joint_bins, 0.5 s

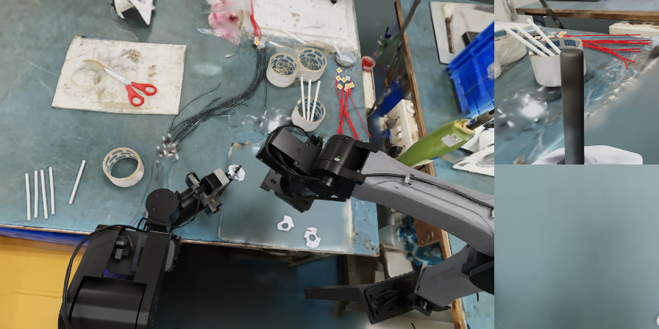R joints 44 106 91 -63 8 87, 293 -51 119, 22 4 -98, -67 -72 -18, 56. L joints -21 119 36 80 45 11, 354 44 92, 39 -92 -5, -91 -37 -15, 7. Camera 128 152 744, 35 -22 -91, -26 -96 13

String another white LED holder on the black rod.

131 103 89 143 116 63 156 128 128 128 128 128 128 0
